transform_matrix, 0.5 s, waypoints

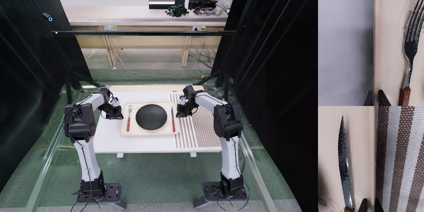R 437 -114 40, 7 43 -90, 3 -91 -42, 10. L 425 263 38, 11 -42 -90, 3 -90 43, 9. Camera -129 33 825, 64 -2 -77, -1 -100 1
right matrix: 0.997 0.025 0.073 0.437 -0.008 -0.905 0.425 -0.114 0.077 -0.424 -0.902 0.040; gripper: 0.010
left matrix: 0.994 0.027 0.107 0.425 0.069 -0.904 -0.422 0.263 0.085 0.426 -0.900 0.038; gripper: 0.009

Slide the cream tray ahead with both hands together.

right matrix: 0.997 -0.016 0.073 0.434 -0.046 -0.906 0.421 -0.118 0.059 -0.423 -0.904 0.034; gripper: 0.000
left matrix: 0.997 0.000 0.074 0.435 0.032 -0.904 -0.426 0.258 0.067 0.427 -0.902 0.034; gripper: 0.000
